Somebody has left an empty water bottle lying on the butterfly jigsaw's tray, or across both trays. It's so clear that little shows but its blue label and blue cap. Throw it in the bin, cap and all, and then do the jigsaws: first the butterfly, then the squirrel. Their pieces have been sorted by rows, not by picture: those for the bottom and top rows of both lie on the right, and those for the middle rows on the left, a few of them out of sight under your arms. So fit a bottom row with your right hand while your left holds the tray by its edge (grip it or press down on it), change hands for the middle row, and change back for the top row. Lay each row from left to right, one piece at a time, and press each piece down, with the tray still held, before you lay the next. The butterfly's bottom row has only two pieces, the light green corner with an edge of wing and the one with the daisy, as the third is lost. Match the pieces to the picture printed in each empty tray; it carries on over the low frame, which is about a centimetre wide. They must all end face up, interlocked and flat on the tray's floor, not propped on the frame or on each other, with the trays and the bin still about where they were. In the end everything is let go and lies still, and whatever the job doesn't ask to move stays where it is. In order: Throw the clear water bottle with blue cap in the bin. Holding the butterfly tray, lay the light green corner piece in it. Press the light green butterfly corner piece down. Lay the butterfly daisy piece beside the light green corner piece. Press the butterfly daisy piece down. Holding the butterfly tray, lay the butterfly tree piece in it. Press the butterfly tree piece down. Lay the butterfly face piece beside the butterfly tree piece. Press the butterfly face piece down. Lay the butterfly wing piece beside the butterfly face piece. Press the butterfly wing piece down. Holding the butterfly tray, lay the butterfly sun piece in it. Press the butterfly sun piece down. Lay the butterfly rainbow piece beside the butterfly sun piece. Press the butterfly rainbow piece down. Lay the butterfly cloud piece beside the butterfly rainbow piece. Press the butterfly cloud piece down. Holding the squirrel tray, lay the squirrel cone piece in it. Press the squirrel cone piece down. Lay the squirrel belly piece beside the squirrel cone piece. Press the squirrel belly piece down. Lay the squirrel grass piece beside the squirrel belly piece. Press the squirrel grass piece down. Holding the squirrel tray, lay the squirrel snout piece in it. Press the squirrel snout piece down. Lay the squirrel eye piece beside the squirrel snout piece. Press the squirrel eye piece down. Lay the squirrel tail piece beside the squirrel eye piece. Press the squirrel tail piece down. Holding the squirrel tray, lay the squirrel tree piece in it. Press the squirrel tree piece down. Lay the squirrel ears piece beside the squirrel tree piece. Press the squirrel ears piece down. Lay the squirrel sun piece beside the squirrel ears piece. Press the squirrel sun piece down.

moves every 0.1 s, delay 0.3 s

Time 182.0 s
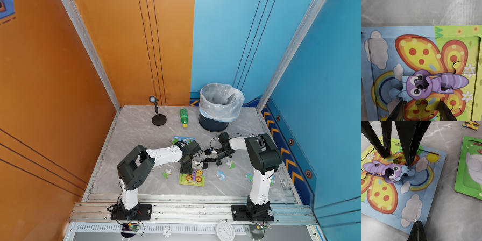C551 R535718349419556482479500598000 L514718336526597496486500401039

R508513496499500493500 L497507497
R508513496499500493500 L496507497
R508513496498500492500 L496507497
R508513496499500492500 L496507497
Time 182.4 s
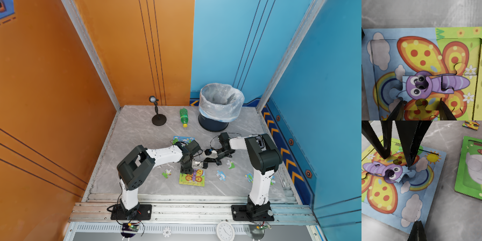C551 R535718349419556482479500598000 L515718337526596497486500401039

R508513496499500492500 L496507497
R508513496499500493500 L496507497
R508513496499500493500 L496506497
R508513496498500492500 L497505498
R508513496498500492500 L498504499
R508513496499500492500 L499503499
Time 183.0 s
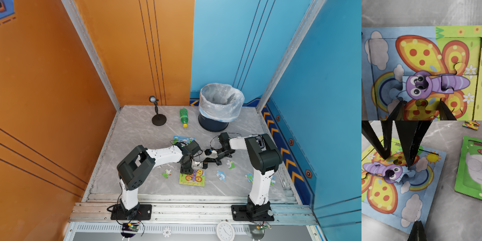C551 R535718349419556482479500598000 L514719336526596496486500401039

R508513496498500492500 L500502499
R508513496498500493500 L499502499
R508513496499500492500 L499502500
R508513496499500492500
R508513496499500492500
R508513496498500492500
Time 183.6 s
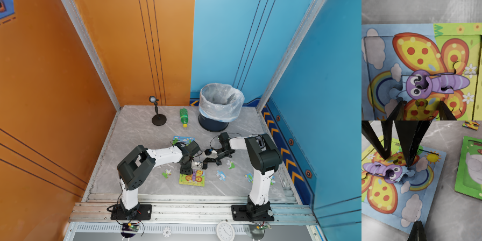C551 R535718349419556482479500598000 L514720336526597496486500401039

R508513496499500493500
R508513496499500493500
R508513496498500492500 L501496498
R508513496499500492500 L503492496
R508513496499500493500 L502491497
R508513496498500493500 L501489498
R508513496499500492500 L501490500
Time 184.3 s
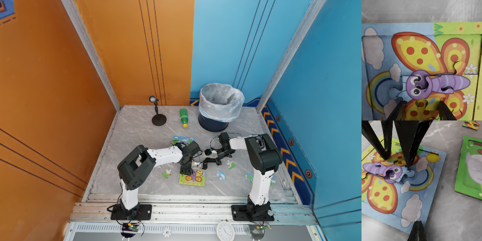C551 R535718349419556482479500598000 L514720336525597496486499401039

R508513496499500492500 L502491502
R508513496498500492500 L503492503
R508513496498500492500 L503493503
R508513496499500492500 L502494503
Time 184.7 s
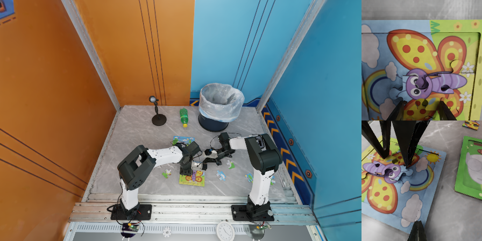C551 R535718349419556482479500598000 L513720335524597495487498401039

R508513496499500492500 L502495504
R508513496499500492500 L502496504
R508513496499500492500 L502497503
R508513496499500493500 L502497503
R508513496499500493500 L502498503
R508513496499500492500 L502498503
R508513496498500492500 L502499502
R508513496498500492500 L502499502
R508513496499500492500 L501500502
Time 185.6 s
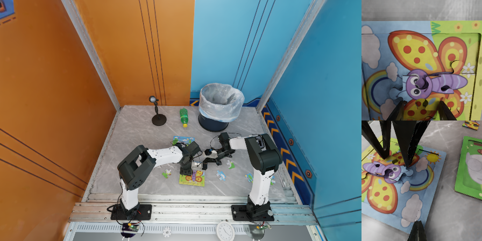C551 R535718349419556482479500598000 L513720335524597495487498401039

R508513496499500492500
R508513496499500492500
R508513496499500492500
R508513496499500493500
R508513496499500492500
R508513496499500492500
R508513496499500492500
R508513496499500493500
R508513496499500492500
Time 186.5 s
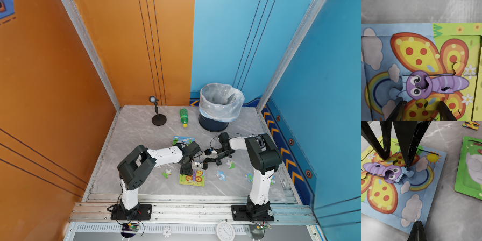C551 R535718349419556482479500598000 L514720335525597496486499401039

R508513496498500492500
R508513496498500492500
R508513496499500492500
R508513496499500492500
R508513496499500492500 L500500500500499500514
R508513496499500492500 L500499500500499500507
R508513496499500492500
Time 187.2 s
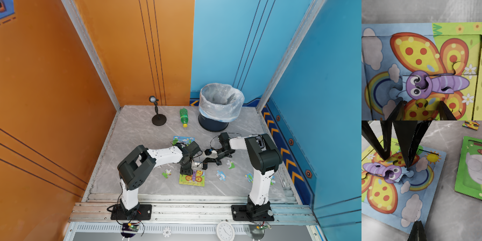C551 R535718349419556482479500598000 L514720335525597496486499401039

R508513496499500492500
R508513496499500493500
R508513496499500493500
R508513496499500492500
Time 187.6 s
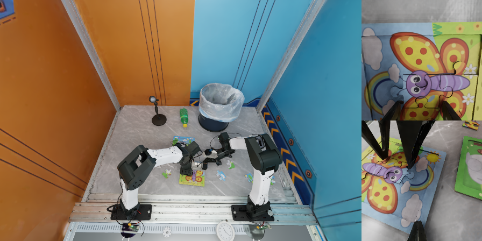C551 R535718349419556482479500598000 L514720335525597496486499401046

R508513496498500492500 L500494500
R508513496499500492500 L500489500500499501500
R508513496499500492500 L505487496500499502500
R508513496499500492500 L511484493500499503500
R508513496499500492500 L517485491501499503500
R508513496499500492500 L519489488501499504500
R508513497499500493500 L511498491500499504495
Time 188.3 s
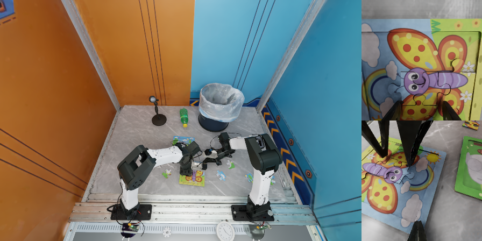C551 R535718349419556482479500598000 L513719335523597495487498401046

R508513496499500493500 L504505496500498504495
R508513496499500492500 L500507500500498503494
R508513496498500492500 L500507501500499502494
R508513496498500492500 L501506501500499501494
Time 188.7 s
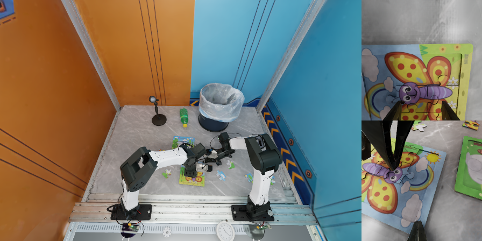C551 R535718349419556482479500598000 L518717331521598496486499401042

R508513496499500492500 L502506501501500500494
R508513496499500492500 L502506501501500500494
R508513496499500492500 L501507501501500500494
R508513496499500492500 L500506500500500501494
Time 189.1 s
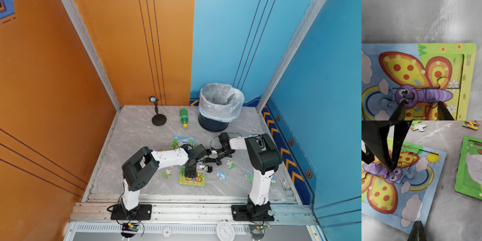C551 R535718349419556482479500598000 L518719331520598496487498401033

R508513496499500493500 L500506500500500501494
R508513496499500493500 L499506499500500501494
R508513496499500492500 L499506499500500502494
R508513496498500492500 L498509498499500503494
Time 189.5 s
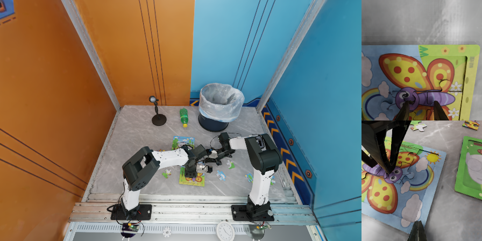C551 R535718349419556482479500598000 L518720331520598496487498401024

R508513496498500492500 L499511498499500503494
R508513496499500492500 L499510498498500503494
R508513496499500492500 L497512497498500504494
R508513496499500492500 L496514496497500505495
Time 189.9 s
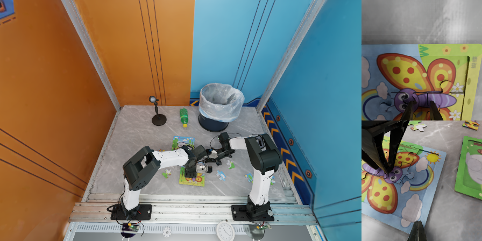C551 R535718349419556482479500598000 L518721332520598496487499401016

R508513496499500492500 L496514495497500505495
R508513496499500492500 L495514495497500505495
R508513496499500492500 L495514494497500505495
R508513496499500493500 L494514494497500505500
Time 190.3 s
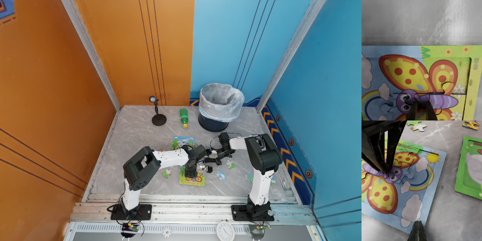C551 R535718349419556482479500598000 L519721332520598497487499401006

R508513496499500492500 L494514493496500505500
R508513496499500492500 L493514494496500505500
R508513496498500492500 L493513494497500505500
R508513496499500492500 L493513494497500504500
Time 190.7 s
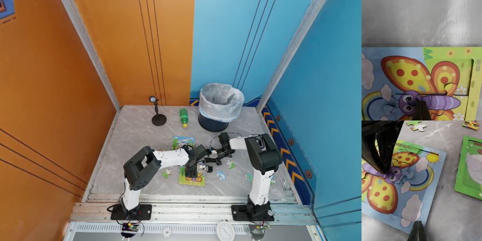C551 R535718349419556482479500598000 L519721332520598497487500401000

R508513496499500492500 L494513493497500504500
R508513496499500492500 L493513494497500504500
R508513496499500492500 L493513494497500504500
R508513496499500492500 L493513494497500504500
R508513497499500493500 L494513494497500504500
R508513496499500492500 L494513493497500504500
R508513496499500492500 L494513493497500504500
R508513496498500492500 L502492501501500498500
R508513496499500492500 L511471508505500492500
R508513497499500492500 L512468508506500492500
R508513496499500492500 L513465508506500491500
R508513496499500492500 L504464508505501491500
R508513496499500492500 L495464508504501492500
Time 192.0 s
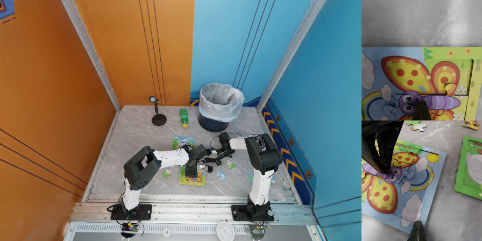C551 R535718349419556482479500598000 L519720332521598497487500401000

R508513496499500492500 L480465508503502492500
R508513496499500492500 L467469505501504493500
R508513496499500493500 L469475501500506494500
R508513497499500492500 L469480502499508494540
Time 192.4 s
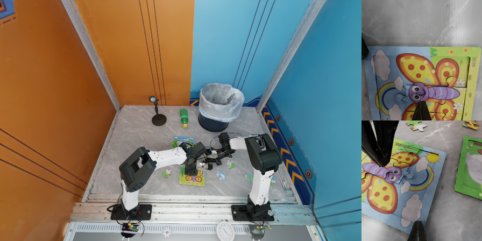C551 R535718349419556482479500598000 L518713335526597501489504401000

R508513496499500492500 L469484504499509493540
R508513496499500492500 L466486504498509493537
R508513496499500492500 L466486508499509493514
R508513496499500492500 L468487511499510492507
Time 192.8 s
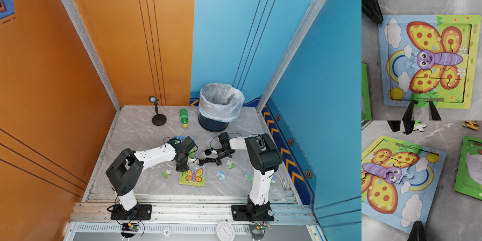C551 R535718349419556482479500598000 L505710338528596499488503401039

R508513496499500492500 L470488512500510492500
R508513496499500492500 L470490514500510493500
R508513496499500492500 L472492515500511493500
R508513496499500492500 L475493516499511493500
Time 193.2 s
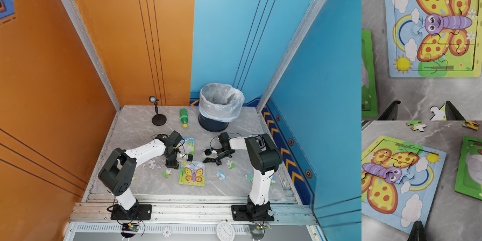C551 R535718349419556482479500598000 L492710345531595496487500401052

R508513496499500492500 L476494521499510493500
R508513496499500492500 L478494525500510493500
R508513496499500492500 L480494525500510493500
R508513496499500492500 L480494526500510493500
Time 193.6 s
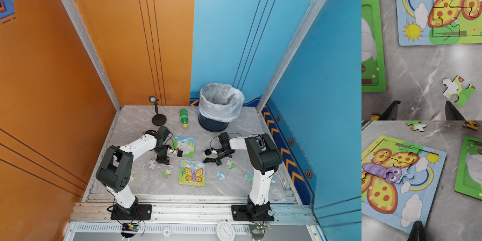C551 R535718349419556482479500598000 L480711351533594493483498401052

R508513496499500492500 L480495526499510493500
R508513496499500492500 L481495525499509493500
R508513496499500492500 L483496522499508493500
R508513496499500492500 L487496516499508494500
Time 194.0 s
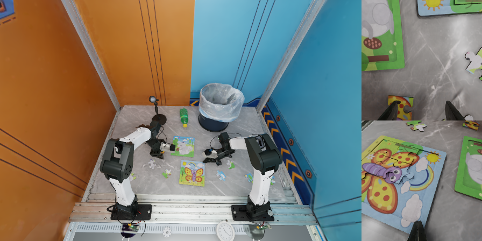C551 R535718349419556482479500598000 L471713362535593491479499402052

R508513496499500492500 L491495512499507494500
R508513496499500492500 L498493505500506494500
R508513496499500492500 L503496501500505494500
R508513496499500492500 L506499498500504495500
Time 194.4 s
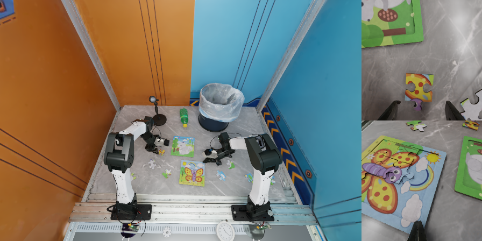C551 R535718349419556482479500598000 L464715370536593489475498403052

R508513496499500492500 L507501498499503495500
R508513496499500492500 L506503498500502495500
R508513496499500492500 L506504498500502495500
R508513496499500492500 L506503498500502496500
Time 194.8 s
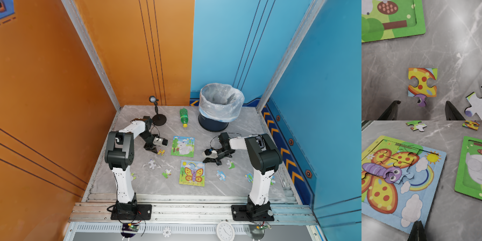C551 R535718349419556482479500598000 L463716371536592488473498404052

R508513496499500492500 L506504498500502496500
R508513496499500492500 L506504498500501496500
R508513496499500492500 L506502497500501496500
R508513496499500492500 L506499498500501496500
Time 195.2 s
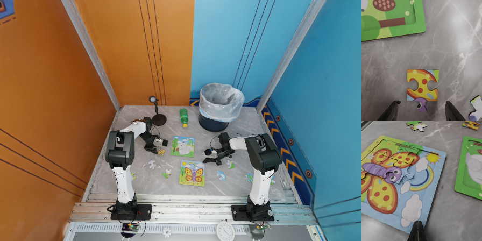C551 R535718349419556482479500598000 L463719371537592488473498404052

R508513496499500492500 L506497498500501496500
R508513496499500492500 L506496498499501496500
R508513496499500492500 L506496497499501496500
R508513496499500492500 L506496497499501496500
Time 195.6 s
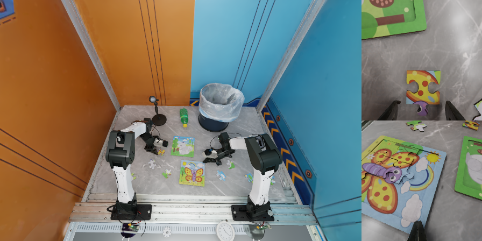C551 R535718349419556482479500598000 L463720371537592488473499404052

R508513497499500492500 L505496497499501496500
R508513496499500492500 L504497497499502497500
R508513496499500492500 L502497497
R508513496499500492500 L501498497
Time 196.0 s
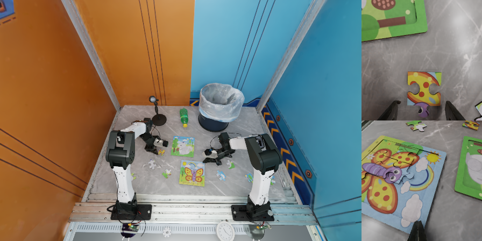C551 R535718349419556482479500598000 L464720371539591488473499404052

R508513496499500492500
R508513496499500492500
R508513496499500492500
R508513496499500492500
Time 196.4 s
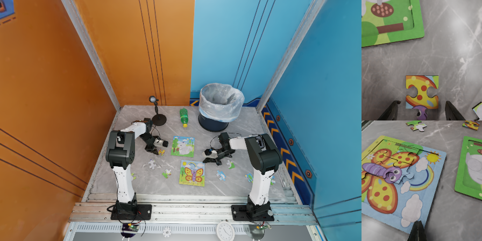C551 R535718349419556482479500598000 L465719370540591487471499404052

R508513496499500492500
R508513496499500492500
R508513496499500492500
R508513496499500492500
R508513496499500492500
R508513496499500492500
R508513497499500492500 L500501502
R508513496499500492500 L499504501
R508513496499500492500 L500505501
R508513496499500492500 L500507501
R508513497499500492500 L500508501
R508513496499500492500 L499509501
R508513497499500492500 L499509500
R508513496499500492500 L499509499
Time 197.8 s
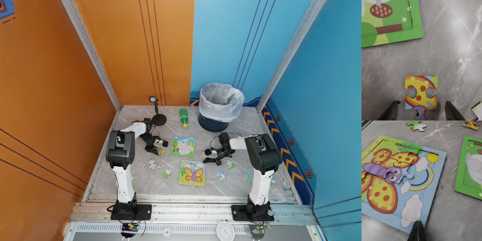C551 R535718349419556482479500598000 L465719370540591487471499404052

R508513496499500492500 L499508499
R508513496499500492500 L499508499
R508513496499500492500 L499508498
R508513496499500492500 L499508498
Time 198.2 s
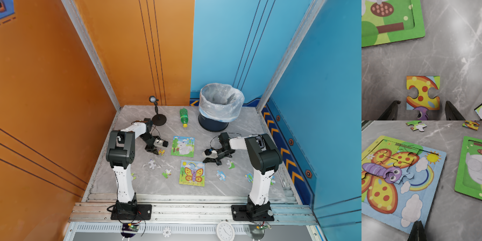C551 R535718349419556482479500598000 L465720371540591487471499404052

R508513496499500492500 L499506498
R508513496499500492500 L499504499
R508513496499500492500
R508513496499500492500
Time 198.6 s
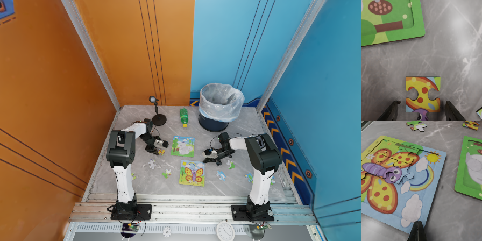C551 R535718349419556482479500598000 L465722370540591487471499404052

R508513497499500492500
R508513496499500492500
R508513496499500492500
R508513496499500492500
R508513496499500492500
R508513496499500492500 L500501500500500501495
R508513496499500492500 L500501500500500501495
R508513497499500492500 L499501499500500501494
R508513496499500492500 L499501499500500501494
R508513496499500492500 L499501499500500501494
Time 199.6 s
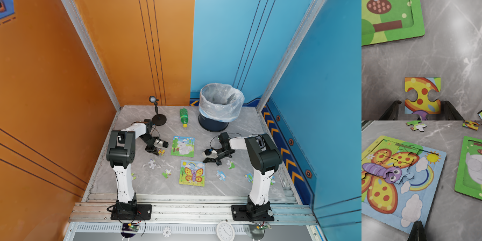C551 R535718349419556482479500598000 L465722371541590487471500404048

R508513496499500492500 L499501499500500501494
R508513496499500492500 L499501499500500501494
R508513496499500492500 L499501499500500501495
R508513497499500492500
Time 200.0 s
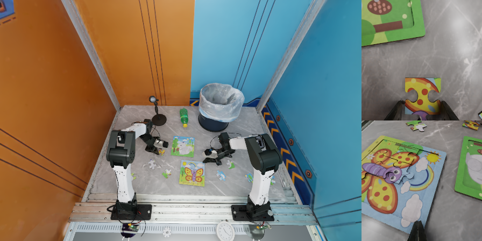C551 R535718349419556482479500598000 L465722371541590487471500404040

R508513496499500492500
R508513496499500492500
R508513496499500492500 L499492499502500501495
R508513496499500492500 L498483499505500501507
R508513496499500492500 L498471499504500501500
R508513496499500492500 L499460501504500501500
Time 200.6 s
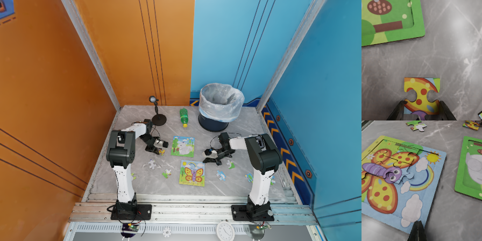C551 R535718349419556482479500598000 L465722371541590487471500404038

R508513496499500492500 L508458499503499500500
R508513496499500492500 L516459497503498499500
R508513496499500492500 L527463490502497499500
R508513496499500492500 L536467484501497499500
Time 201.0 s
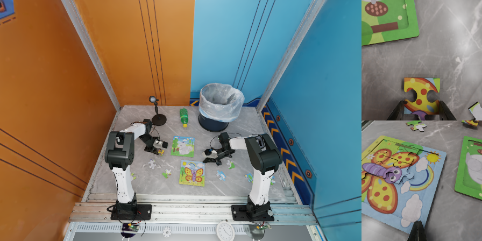C551 R535718349419556482479500598000 L464718369540591489471501404038

R508513496499500492500 L531472484501496499500
R508513496499500492500 L531478483500494499500
R508513496499500492500 L533481484501493499500
R508513497499500492500 L535482486501493498500
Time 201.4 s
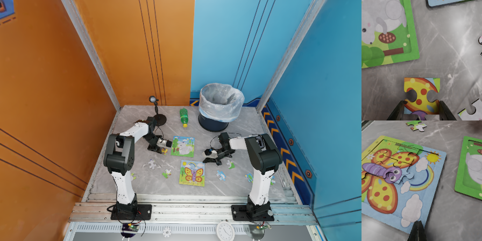C551 R535718349419556482479500598000 L474711365539591489470501405038

R508513496499500492500 L539483486502493498500
R508513496499500492500 L540483487503493497500
R508513496499500492500 L538484488503493497500
R508513496499500492500 L539485488503492497500
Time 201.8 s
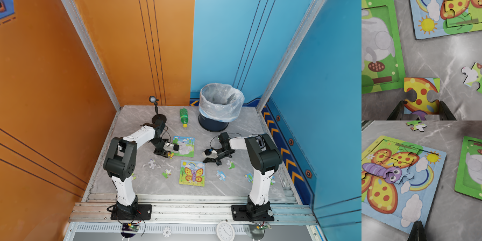C551 R535718349419556482479500598000 L484710357538591487473497404038

R508513496499500492500 L540486489504492497500
R508513497499500492500 L539487489504492497500
R508513496499500492500 L540487490504492497500
R508513496499500492500 L541488491504492496500
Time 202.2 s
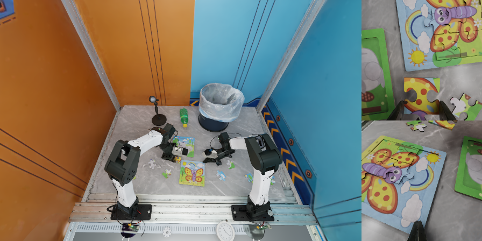C551 R535718349419556482479500598000 L495710349538592487475496403038

R508513496499500492500 L540488491504492496500
R508513496499500492500 L541491490503492496500
R508513496499500492500 L541494491503492496500
R508513497499500492500 L540496492502492496500
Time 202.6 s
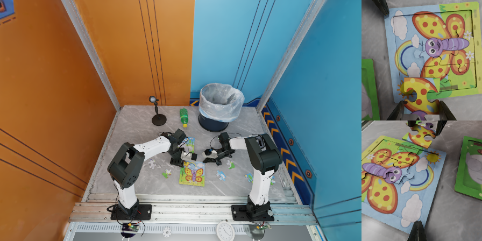C551 R535718349419556482479500598000 L507711342537592488478496402038

R508513496499500492500 L529497498502493496500
R508513496499500492500 L526498500502493496500
R508513496499500492500 L525497501502494496500
R508513496499500492500 L525499500502495496500
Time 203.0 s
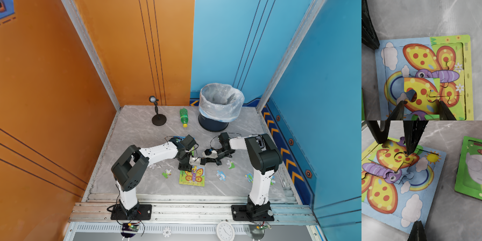C551 R535718349419556482479500598000 L517713336538592490481497402038

R508513496499500492500 L522498500502496496500
R508513496499500492500 L518498503503497496500
R508513496499500492500 L514498506503497496500
R508513496499500492500 L511501506502498496500
